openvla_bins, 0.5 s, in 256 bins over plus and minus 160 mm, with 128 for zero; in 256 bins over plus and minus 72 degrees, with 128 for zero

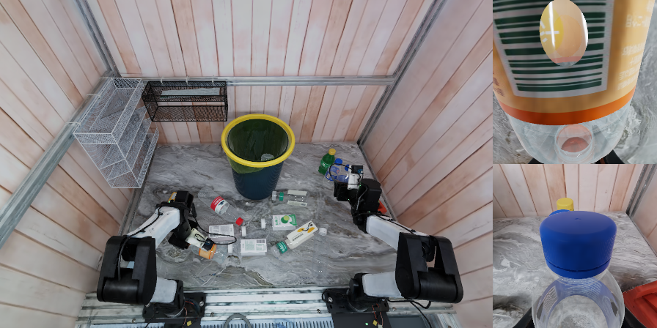R 398 75 919, 1 -43 90, 100 2 0, 58. L -226 301 869, -1 65 76, -39 70 -60, 30. Camera 891, 0 -63 -77

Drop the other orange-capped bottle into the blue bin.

124 159 157 137 128 127 141 129 94 92 130 128 128 63
